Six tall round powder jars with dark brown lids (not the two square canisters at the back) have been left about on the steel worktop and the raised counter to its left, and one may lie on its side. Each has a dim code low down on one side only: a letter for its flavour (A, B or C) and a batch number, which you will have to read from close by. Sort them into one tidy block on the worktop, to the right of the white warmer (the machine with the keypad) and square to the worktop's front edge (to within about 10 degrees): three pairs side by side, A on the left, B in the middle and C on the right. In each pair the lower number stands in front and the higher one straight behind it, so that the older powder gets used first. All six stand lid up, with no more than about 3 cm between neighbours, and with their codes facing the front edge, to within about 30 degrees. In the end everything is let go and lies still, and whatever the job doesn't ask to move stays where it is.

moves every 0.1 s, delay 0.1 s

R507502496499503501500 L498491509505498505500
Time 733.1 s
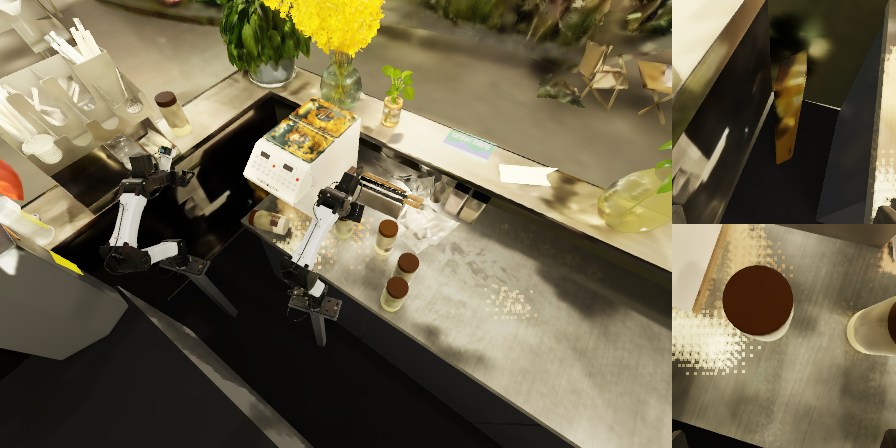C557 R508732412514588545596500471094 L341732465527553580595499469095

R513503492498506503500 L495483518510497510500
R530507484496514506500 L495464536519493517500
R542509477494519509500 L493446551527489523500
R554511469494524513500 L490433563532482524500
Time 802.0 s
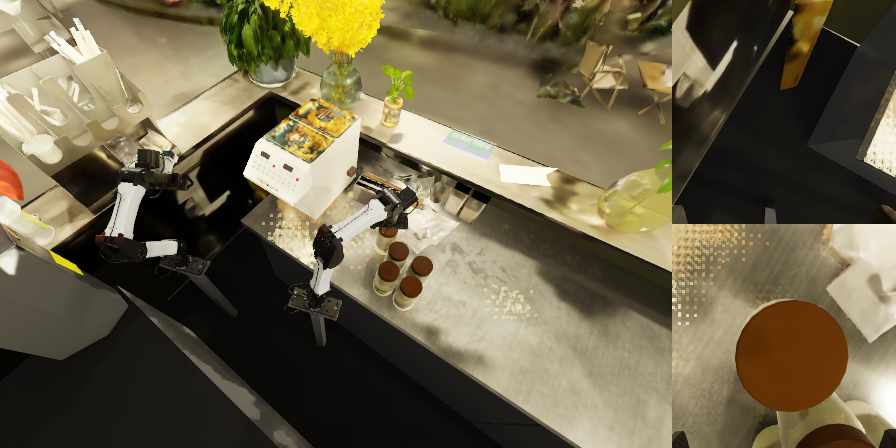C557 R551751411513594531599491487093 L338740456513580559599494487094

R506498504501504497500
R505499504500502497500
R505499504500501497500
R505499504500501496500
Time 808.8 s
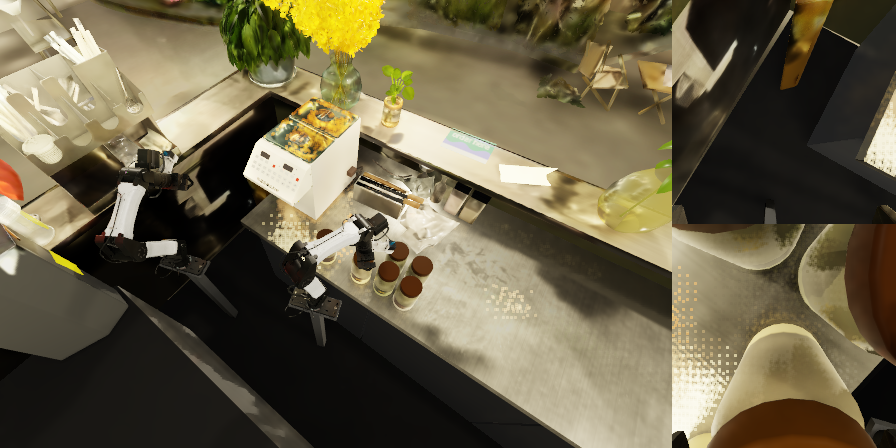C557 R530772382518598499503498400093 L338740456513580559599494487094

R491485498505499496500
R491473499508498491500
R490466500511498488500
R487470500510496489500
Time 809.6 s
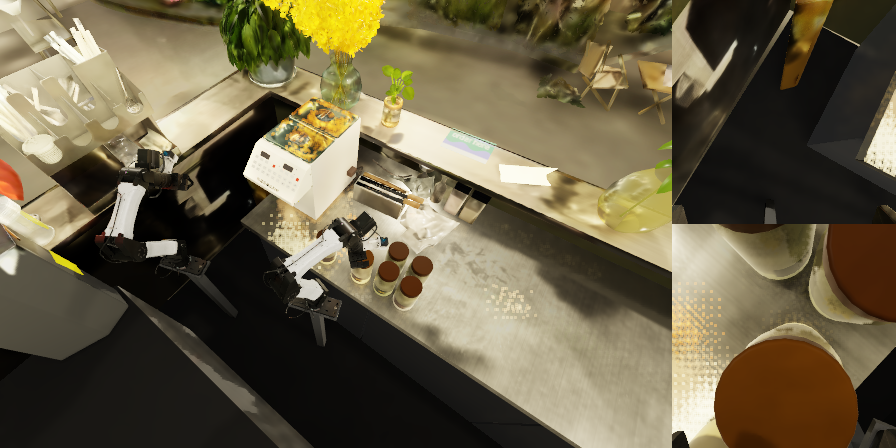C557 R522759382534593515515511402093 L338740456513580559599494487094

R445490530501448494500
R437494535500439494500
R434496536500435493500
R439497531501441494500
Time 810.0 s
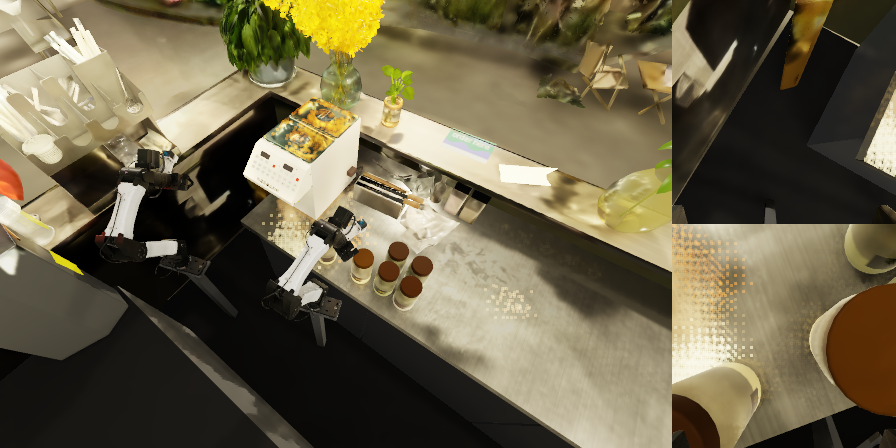C557 R504756392527590534567508427093 L338740456513580559599494487094

R446496527502448494500
R461495520504462495500
R470494516505472497500
R483495510504483498500
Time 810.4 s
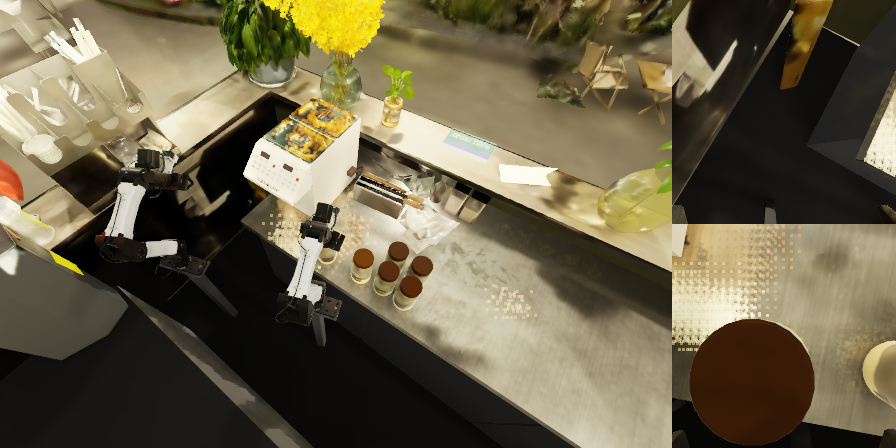C557 R490756398514589542593503463093 L338740456513580559599494487094

R490495508504490500500
R493495506504494500500
R494496506504495501500
R495496505503496501500
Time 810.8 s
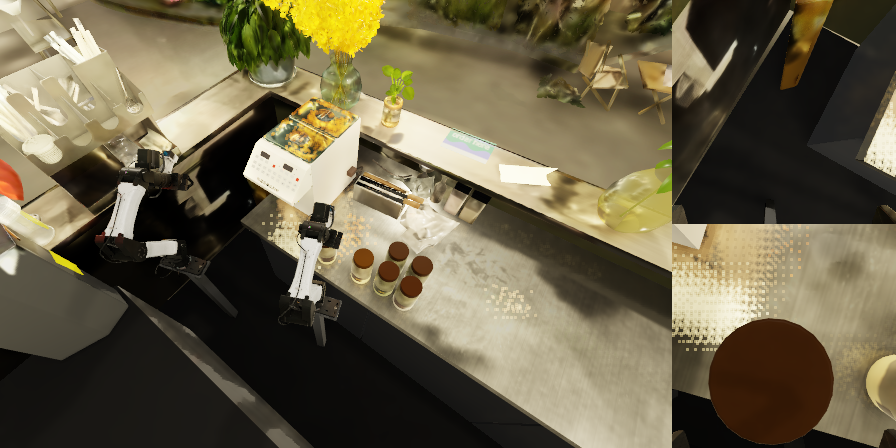C557 R489756399513589544595502468093 L338740456513580559599494487094

R495496505503496501500
R495496504503497501500
R496497503503498501500
R498497502
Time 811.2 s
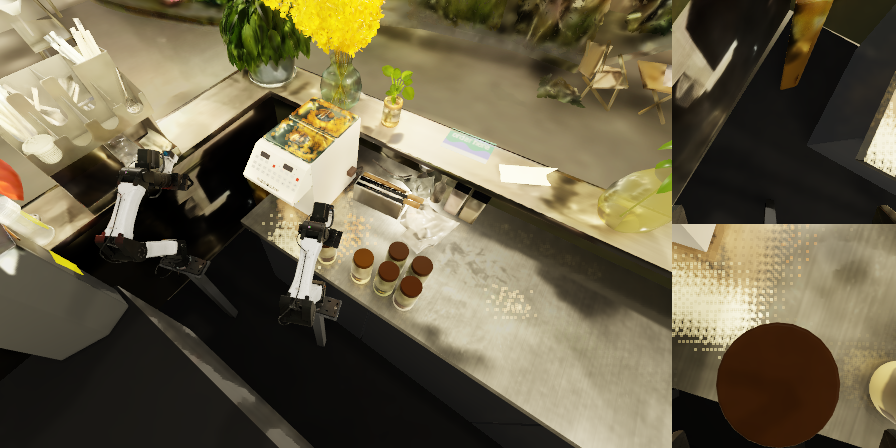C557 R488755400511588546595503470093 L338740456513580559599494487094

hold
hold
hold
hold
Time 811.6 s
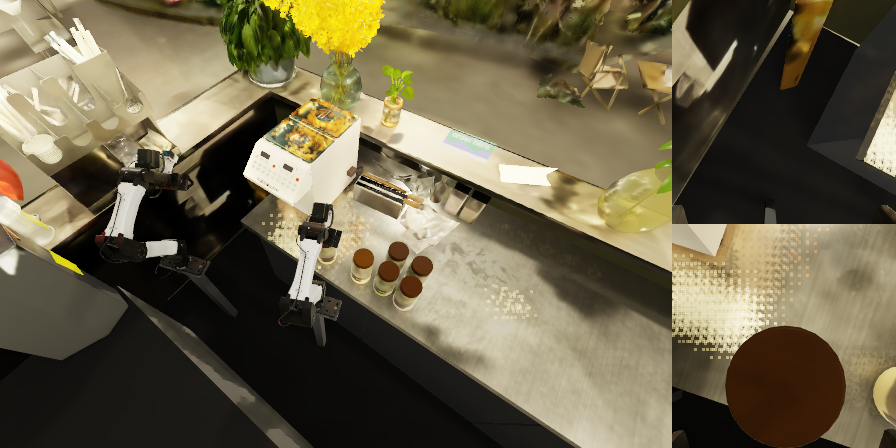C557 R488755400510588547596504471093 L338740456513580559599494487094

R502510506493500501500
R503519513487500502500
R504530515481500503500
R504535515479501503500
R503527509484501503500
R502518505489501502500
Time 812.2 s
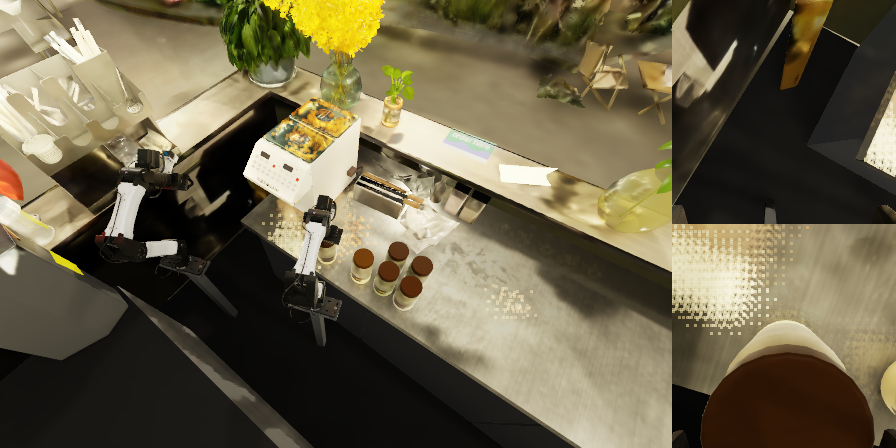C557 R489767405506597524596501471093 L338740456513580559599494487094

R502510502493501501500
R501507501495501501500
R501503500497501500500
hold
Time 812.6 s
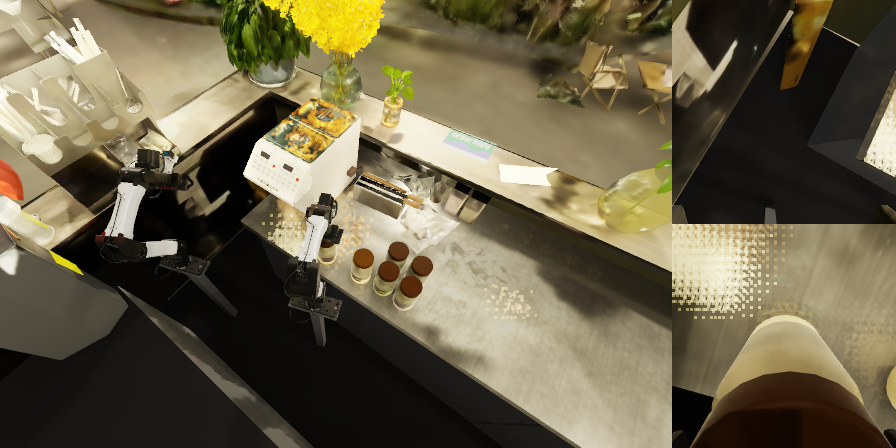C557 R489770406505598519596500471093 L338740456513580559599494487094

R501500498498501500468
R501500498498501500468
R500500498498501500482
R500500498498501500481
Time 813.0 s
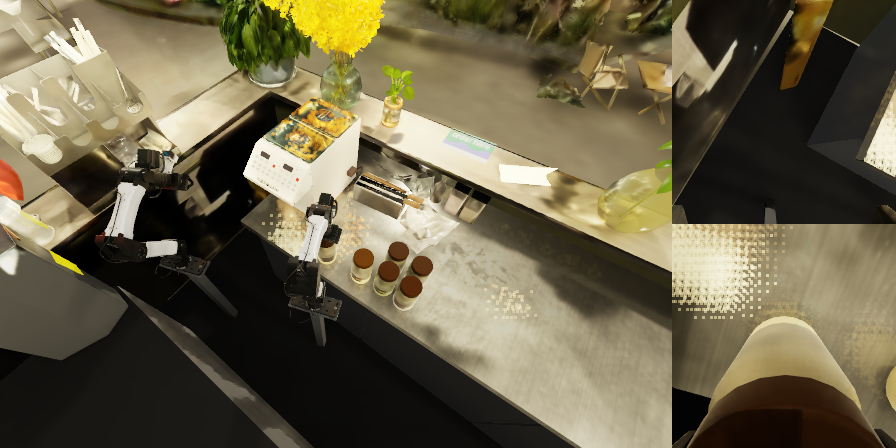C557 R489770406506598519596500471081 L338740456513580559599494487094

R501500498498501500481
R502486500506502499490
R503473503514502497490
R518465507515512497490
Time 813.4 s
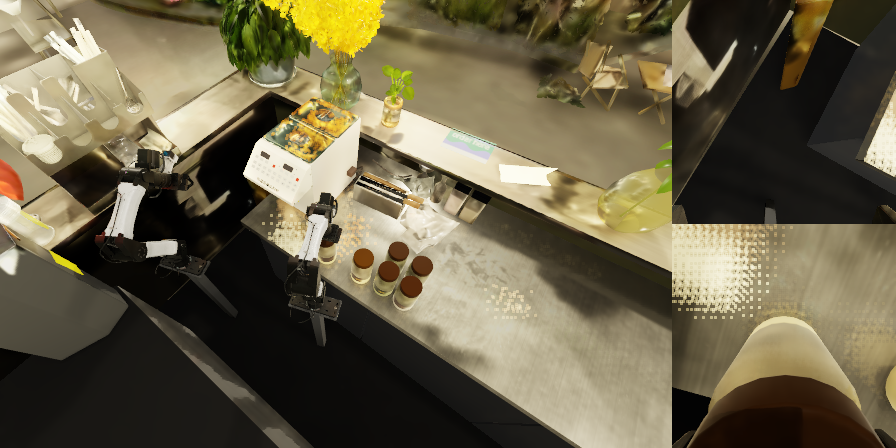C557 R489770406506598519596500471081 L338740456513580559599494487094

R533459511514521498490
R557464518510534498490
R572473522506541499490
R580485519504543499490
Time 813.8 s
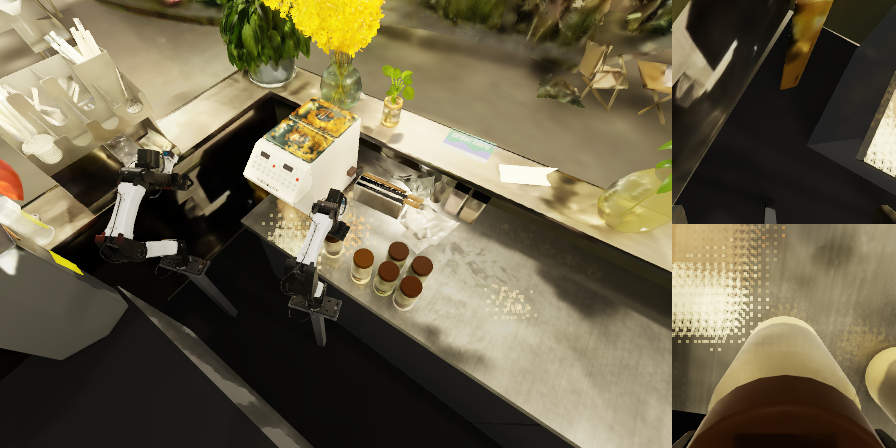C557 R503761409512596524583504445081 L338740456513580559599494487094

R584489514505543498490
R574493506505537497490
R565495502505532496490
R547497501504523496490
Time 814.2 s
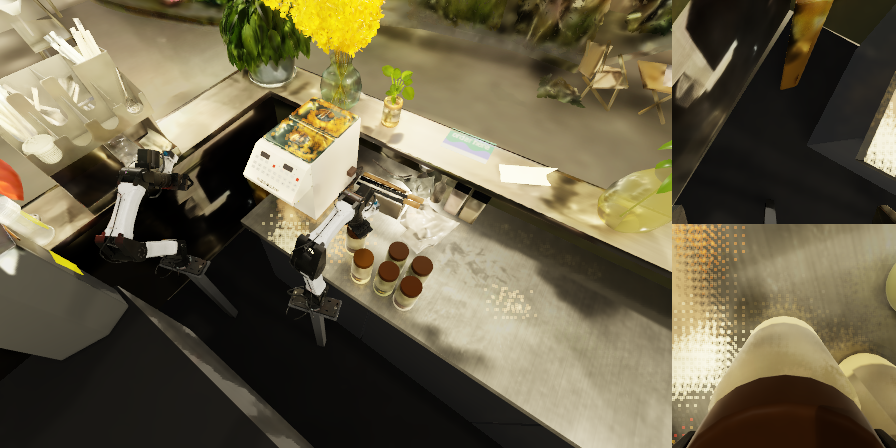C557 R526762410517597515554503416081 L338740456513580559599494487094

R535498501503517496490
R522494503504510495490
R515490504504506494490
R511486505505503494490
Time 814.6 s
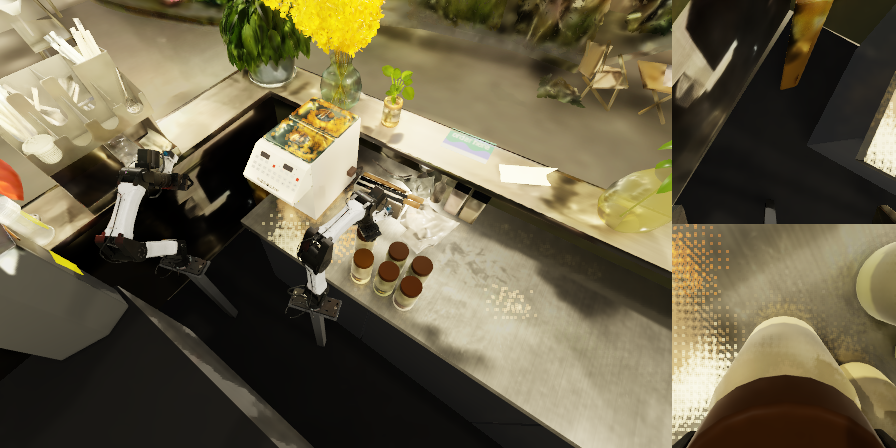C557 R532765409517598511543503410081 L338740456513580559599494487094

R511486505505502494490
R511486505505502494490
R510487504504502494490
R509489504504502494490
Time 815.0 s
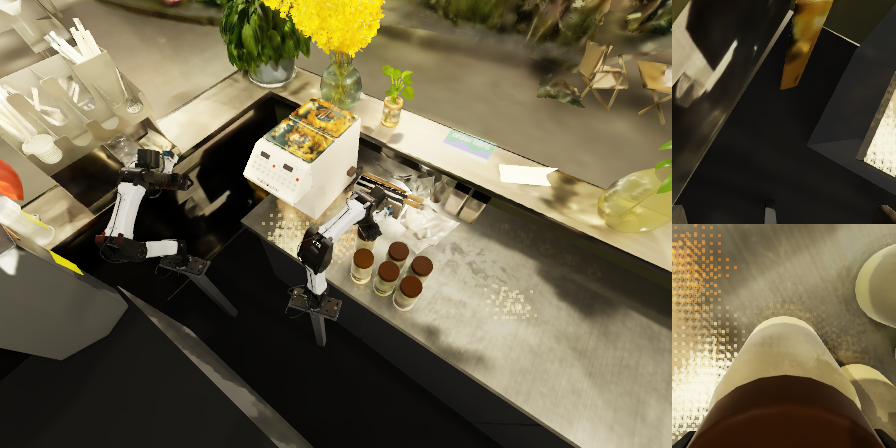C557 R533764410518598512542503410081 L338740456513580559599494487094

R507491503503501495490
R504493501502501497490
R502494500
R500495499
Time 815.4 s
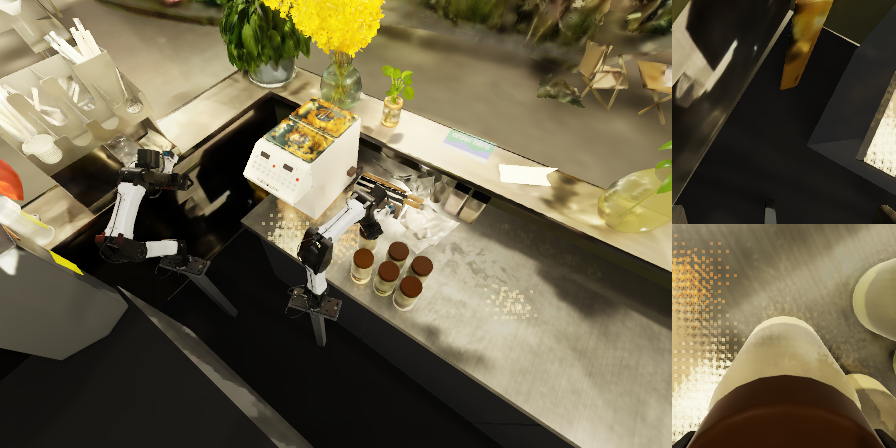C557 R535763411521597514542504409081 L338740456513580559599494487094

R500497499
R499497499
hold
hold
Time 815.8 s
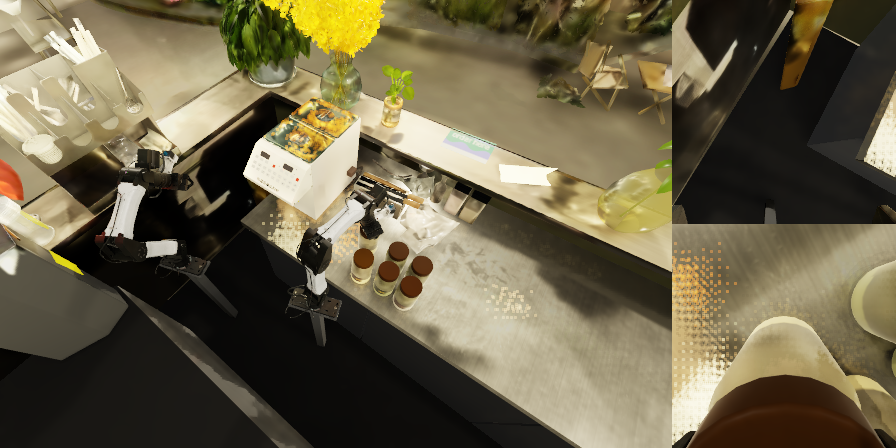C557 R535762411522596514541504409081 L338740456513580559599494487094

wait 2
R502508493498502502490
R505515486496505504490
R511522479494507506490
R512530475492509508490
R509533480491507509490
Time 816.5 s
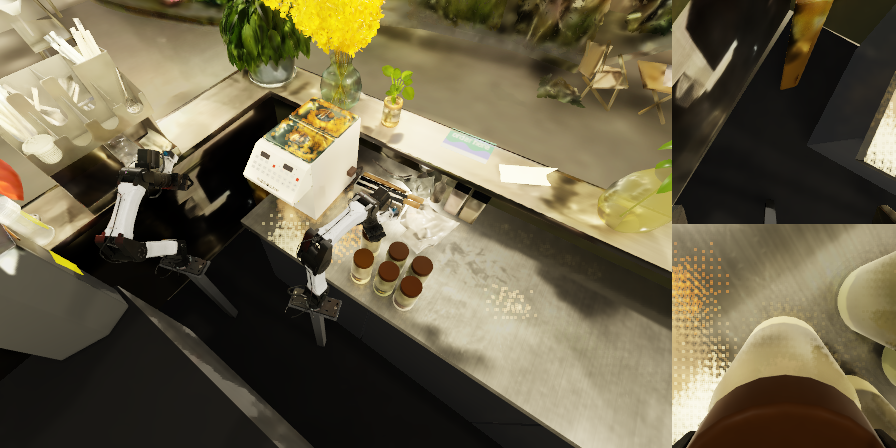C557 R539763406522597512534503406081 L338740456513580559599494487094

R504535487490504510490
R499533494491501510490
R496528496492500509490
R496525496493500508490
